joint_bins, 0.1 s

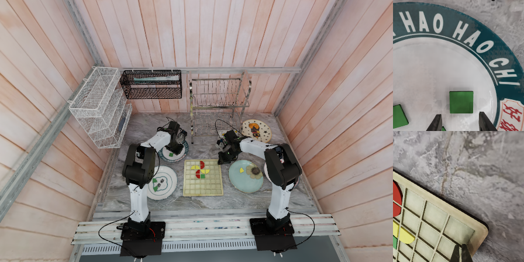R joints 22 113 73 -39 -25 6, 334 -92 19, -2 45 -89, 31 -85 -43, 2. L joints -16 118 85 -43 5 19, 419 163 31, 20 -15 -97, -60 -80 0, 35. Camera -107 68 892, 62 -3 -78, -3 -100 1

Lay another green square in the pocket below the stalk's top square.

128 128 128 128 128 128 3 128 129 127 129 128 128 93
